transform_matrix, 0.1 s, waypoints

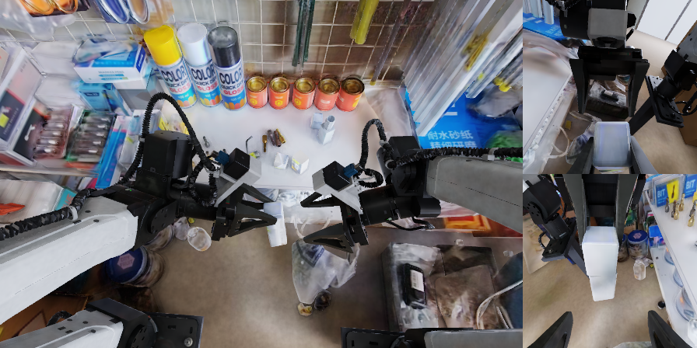R 207 -60 85, -14 90 -41, 97 3 -25, 70. L 205 12 121, -1 -96 -28, -95 -8 30, 29. Camera 56 0 549, 46 6 -89, 7 -100 -3
right matrix: 0.215 0.967 -0.137 0.207 0.426 0.033 0.904 -0.060 0.879 -0.253 -0.405 0.085; gripper: 0.070
left matrix: 0.304 -0.952 -0.010 0.205 -0.266 -0.075 -0.961 0.012 0.915 0.295 -0.277 0.121; gripper: 0.029

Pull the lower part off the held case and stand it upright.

right matrix: 0.261 0.953 -0.154 0.196 0.389 0.043 0.920 -0.033 0.884 -0.300 -0.359 0.080
left matrix: 0.298 -0.954 -0.012 0.202 -0.259 -0.069 -0.963 0.012 0.919 0.291 -0.268 0.126; gripper: 0.000
